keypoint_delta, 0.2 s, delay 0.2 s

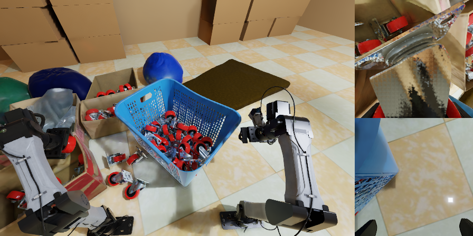R 347 535 384, -4 89 46, 100 2 5, 92. L -462 520 327, -9 89 46, -1 -46 89, 73. Camera 833, 1 73 68, 100 -1 0

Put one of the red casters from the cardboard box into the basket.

R500500500496500500505500501 L580449502528490493525468575
